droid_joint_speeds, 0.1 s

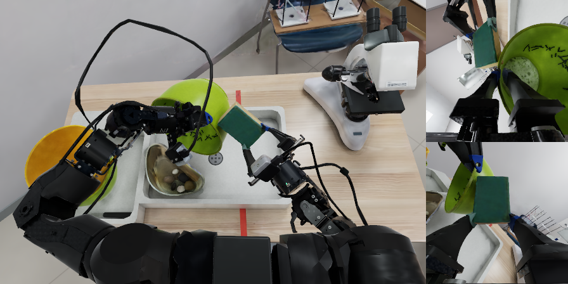R joints -9 33 -31 112 -15 -9 12, 297 -23 268, 82 57 3, 45 -67 59, 55. L joints -57 -63 54 104 56 -16 -48, 321 80 304, 33 -74 -59, 14 65 -75, 4. Camera -4 10 864, 43 9 -90, 2 -100 -9

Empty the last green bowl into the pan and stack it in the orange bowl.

[-0.20, 0.14, 0.11, 0.21, 0.06, 0.00, 0.00, 0.87, 0.03, 0.01, -0.01, -0.02, -0.09, 0.05, 0.01, 1.00]
